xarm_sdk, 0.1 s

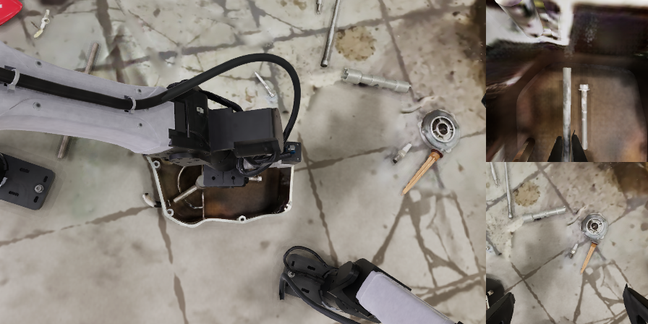R 274 -359 311, 45 -1 -89, -1 -100 0, 92. L 147 -71 52, 11 -41 -91, -96 -30 2, 6. Camera 2 0 698, 23 -11 -97, 31 -93 18
right.set_servo_cartesian([273.9, -358.8, 310.5, 179.9, -26.7, -0.5])
right.set_gripper_position(850)
left.set_servo_cartesian([146.6, -70.6, 51.7, 178.6, -25.1, -72.2])
left.set_gripper_position(53)

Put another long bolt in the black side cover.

right.set_servo_cartesian([273.9, -358.7, 310.7, 179.9, -26.8, -0.4])
left.set_servo_cartesian([147.7, -74.9, 50.9, 179.8, -26.9, -71.7])
left.set_gripper_position(0)
